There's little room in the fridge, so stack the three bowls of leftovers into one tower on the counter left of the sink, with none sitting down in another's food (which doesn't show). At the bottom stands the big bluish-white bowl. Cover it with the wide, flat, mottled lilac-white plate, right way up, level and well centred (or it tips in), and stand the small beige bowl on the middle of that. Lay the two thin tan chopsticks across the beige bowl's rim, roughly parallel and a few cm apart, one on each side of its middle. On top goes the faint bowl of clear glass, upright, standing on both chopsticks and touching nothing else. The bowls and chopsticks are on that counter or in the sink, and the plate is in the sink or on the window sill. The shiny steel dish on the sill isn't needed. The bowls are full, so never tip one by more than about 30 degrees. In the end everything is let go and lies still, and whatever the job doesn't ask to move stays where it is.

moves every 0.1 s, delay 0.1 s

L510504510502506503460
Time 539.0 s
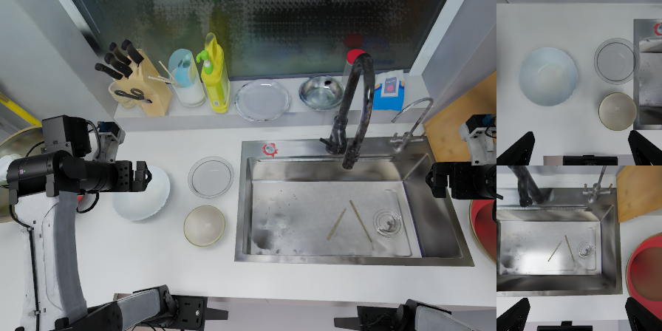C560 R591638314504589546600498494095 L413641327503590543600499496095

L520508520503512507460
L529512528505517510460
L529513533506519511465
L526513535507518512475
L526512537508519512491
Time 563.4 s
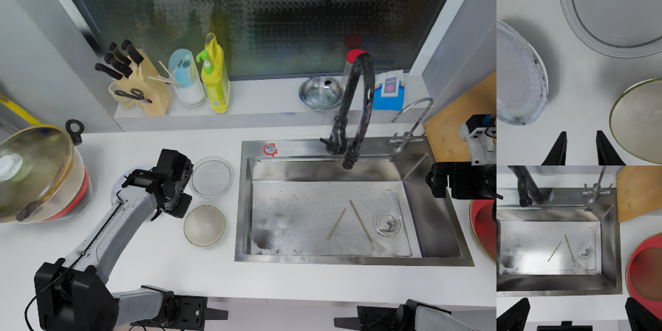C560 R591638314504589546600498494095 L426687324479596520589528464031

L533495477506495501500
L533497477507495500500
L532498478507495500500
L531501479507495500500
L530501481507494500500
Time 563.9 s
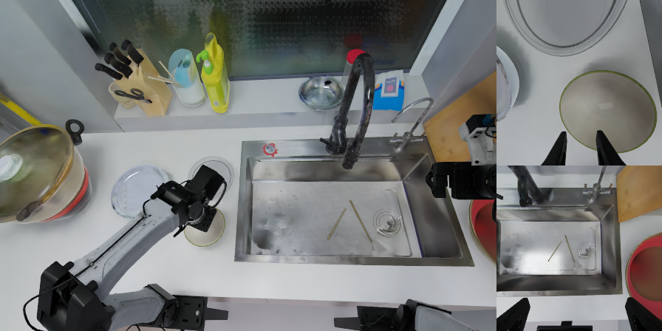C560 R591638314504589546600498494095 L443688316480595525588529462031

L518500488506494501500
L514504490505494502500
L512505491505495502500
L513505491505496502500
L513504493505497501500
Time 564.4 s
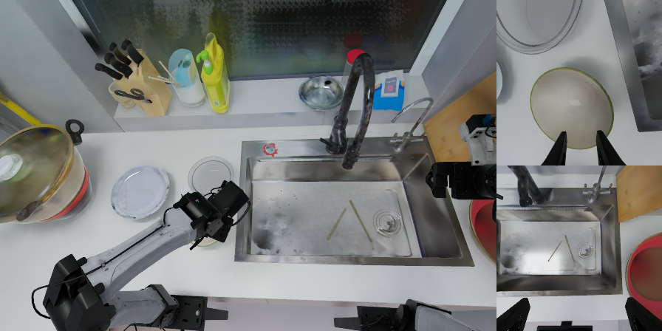C560 R591638314504589546600498494095 L454690311480594529589530465031

L509504496505496501500
L506504498505496501500
L504504498505497501500
L504504499504498501500
L504504499504499501500
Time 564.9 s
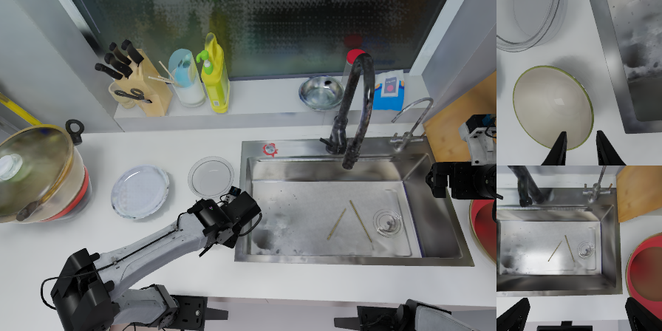C560 R591638314504589546600498494095 L458693309480593530589530466031

L504503499504499501500
L503503499504499502500
L501501500504499502500
L499500501504498502500
L498498501503499502500
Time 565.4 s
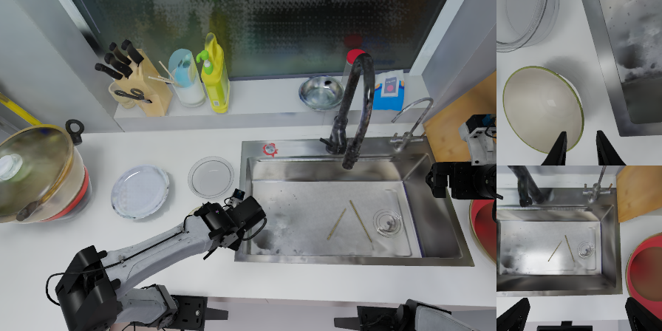C560 R591638314504589546600498494095 L460695308480593531589531467031

L497498501503499502500
L497498501503499502500
L497498501503499502500
L497498501
L498499500
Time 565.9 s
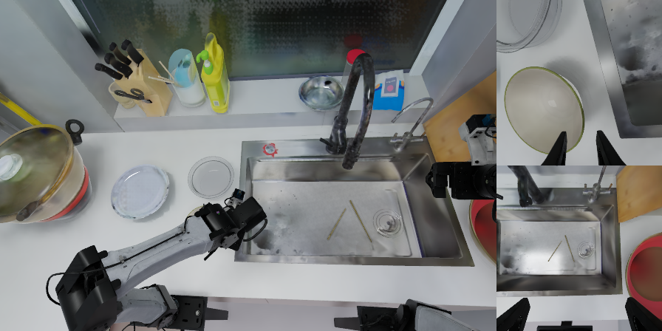C560 R591638314504589546600498494095 L460694308479592533589532468031

L498499500
hold
hold
hold
L498509499
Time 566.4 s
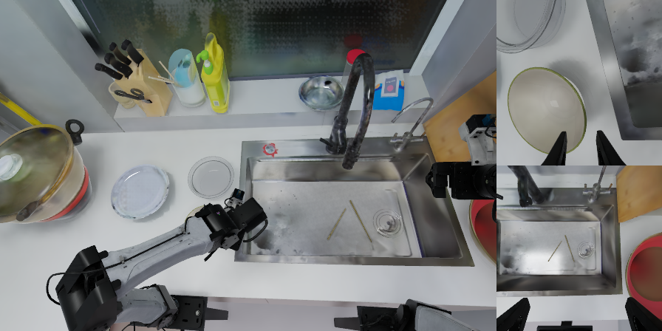C560 R591638314504589546600498494095 L460694308478591534589533469031

L497516499
L498519500
L502514503
L505511507501500497500
L505510508501500497500
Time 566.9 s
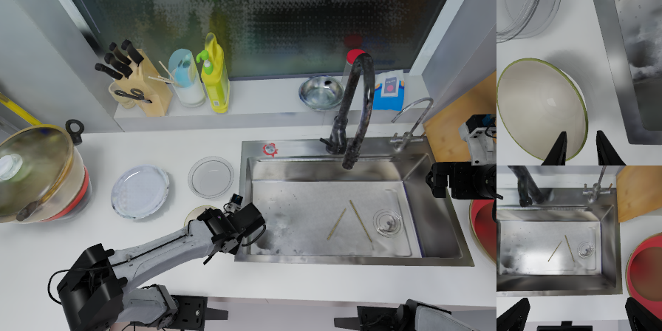C560 R591638314504589546600498494095 L458699307476591533588535468031

L503510508
L502510508
L501509508
L502509507
L502508507
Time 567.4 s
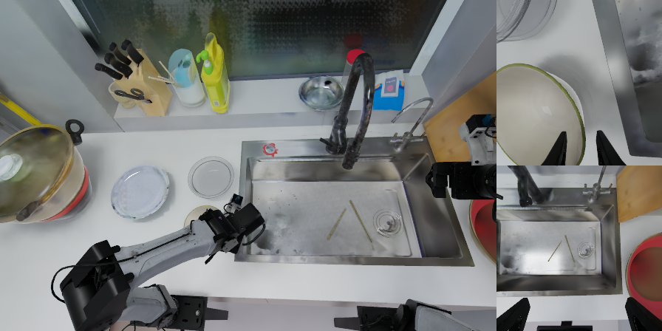C560 R591638314504589546600498494095 L458703308477591533589534469031

L503506506
L503503505
L503502504
L502502503
L501502503
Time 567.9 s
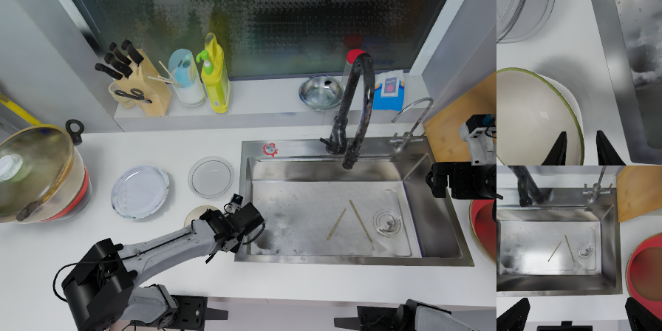C560 R591638314504589546600498494095 L458704309477591534589534469031

L501502503
L501501502
L502501501
hold
hold
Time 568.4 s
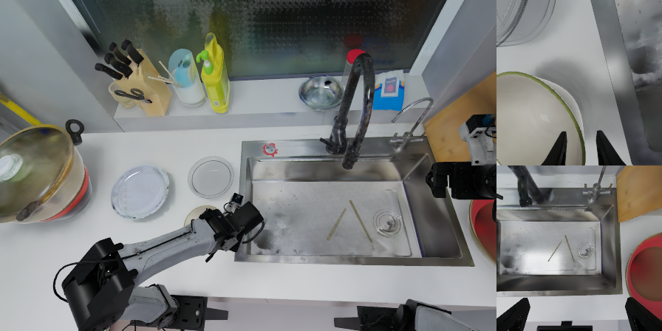C560 R591638314504589546600498494095 L458704310478591534589533469031

hold
hold
hold
L500500500500500500469
L500500500500500500469
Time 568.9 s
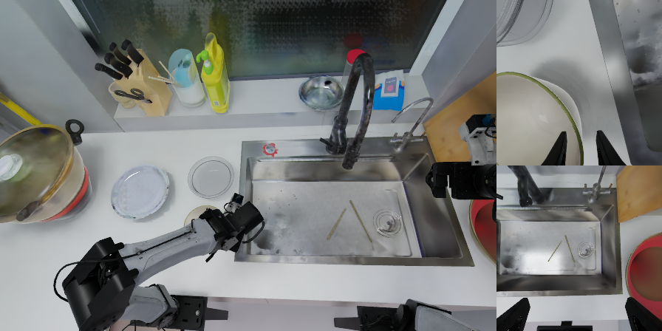C560 R591638314504589546600498494095 L458705310478592534589533468022

L500499500500500500488
hold
hold
hold
L500485500
L500470500
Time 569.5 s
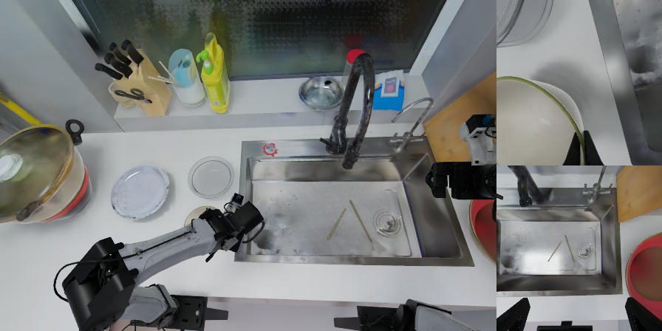C560 R591638314504589546600498494095 L458705310478592534589533468005

L487451506
L474434515503500500496
L462438519504500501496
L458451517503502503496
L458467515501505505496
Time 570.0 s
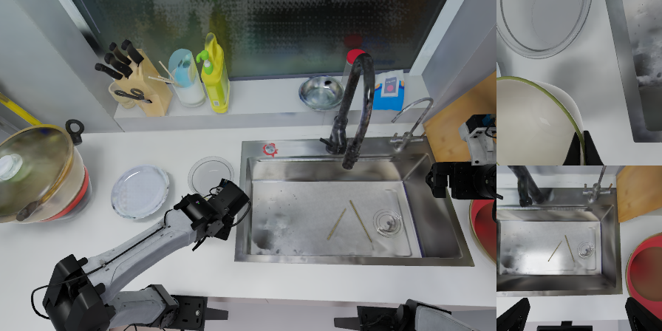C560 R591638314504589546600498494095 L452689314481592533592529472005

L460473516500506505496
L463473520502506503496
L466471524504506502496
L466473526505506501496
L466475528505506501496
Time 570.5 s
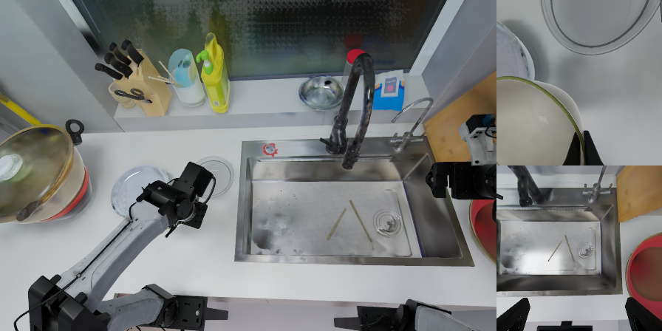C560 R591638314504589546600498494095 L435683319477593528591531472005

L466478529506507501496
L467478532507507501496
L468481534508507501496
L468482537508507501496
L468487539507507501496
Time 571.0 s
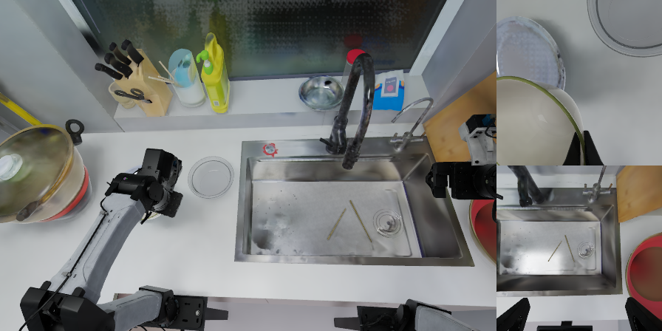C560 R591638314504589546600498494095 L419680325478594526591529471005

L468489539507506501496
L479488533508506501496
L483489531509506502496
L485489530510506502496
L483490531510504502496
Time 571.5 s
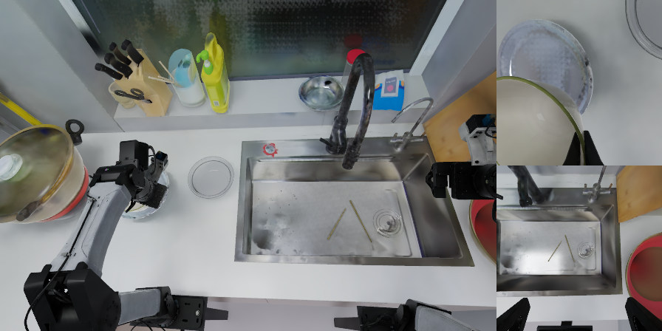C560 R591638314504589546600498494095 L408682332480595525591527468005

L483489530510503502496
L487489528510503502496
L490488527510503502496
L491488525510502502496
L491489524510502503496
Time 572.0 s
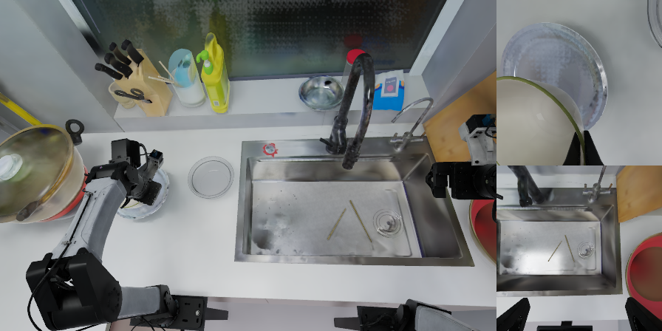C560 R591638314504589546600498494095 L403685335481595525590527467005

L491488524510502503496
L490489523510501503496
L491490522509501502496
L492489520508501502496
L495488519508501502496
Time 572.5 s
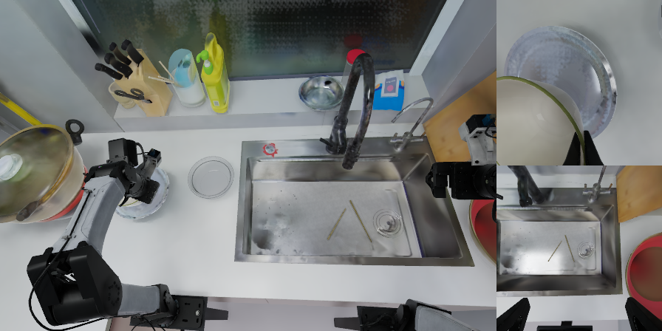C560 R591638314504589546600498494095 L401687337481595526590527467005

L496486518509501503496
L497484518509501503496
L496484518509501503496
L497484517509501503496
L497485516508501503496
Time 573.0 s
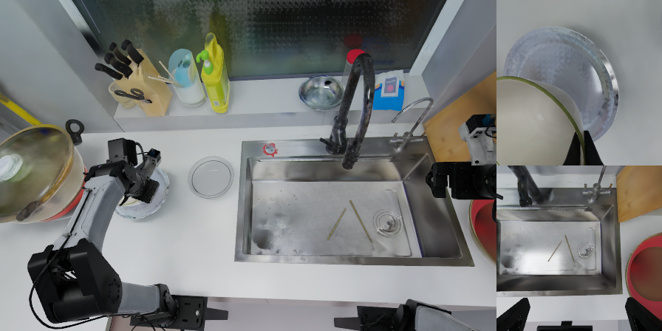C560 R591638314504589546600498494095 L400687338481594527590527467005

L497488512507501502496
L498491507504500502496
L499495502
L499496500
L499497499
